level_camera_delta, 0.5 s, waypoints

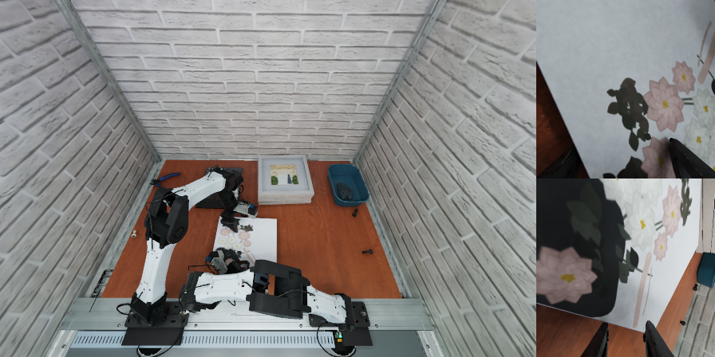R -82 753 185, 41 68 61, 50 -73 47, 33. L -114 754 363, 33 87 -37, -39 -24 -89, 76. Camera 802, 1 78 63, 100 -1 0

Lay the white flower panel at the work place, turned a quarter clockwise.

R516506534514497489499 L478540475485501513499
